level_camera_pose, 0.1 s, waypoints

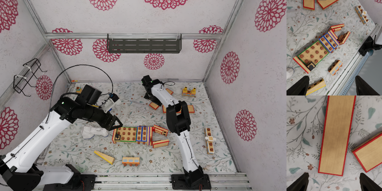R 76 816 621, 20 93 32, 83 1 -56, 87. L -139 608 341, 60 78 15, 65 -36 -67, 77. Camera 890, -1 77 63, 100 1 0
R519704405520593532583501444087 L465652335560578515565464433077

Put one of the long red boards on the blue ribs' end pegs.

R523707411529589536577501437087 L465652335560579515564464433078
